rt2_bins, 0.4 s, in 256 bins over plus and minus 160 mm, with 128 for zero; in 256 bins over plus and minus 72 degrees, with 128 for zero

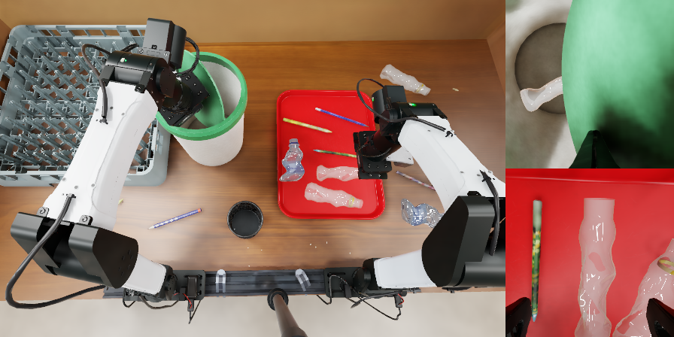R 294 -259 96, -1 0 -100, -100 2 1, 75. L 394 156 229, 35 -15 -92, 54 -77 33, 0. Camera 63 30 785, 31 0 -95, -2 -100 0

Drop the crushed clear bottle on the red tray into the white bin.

0 124 128 84 130 129 127 49 128 128 128 128 128 128 255
